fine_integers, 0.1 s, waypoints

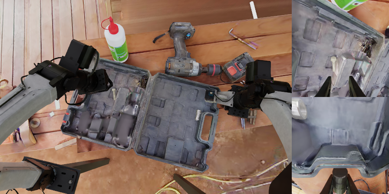R 381 -260 33, 6 10 -99, 100 0 6, 22. L 342 179 94, 26 -32 -91, 26 -88 39, 30. Camera 157 -1 769, 25 5 -97, 22 -98 0
38143,-26004,3257,-21876,-22041,-1724,2163,34180,17904,9370,27213,4408,2936,3015

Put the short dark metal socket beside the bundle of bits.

37835,-26881,2682,-21893,-22025,-1049,664,34234,18506,8997,27440,4718,2687,2994
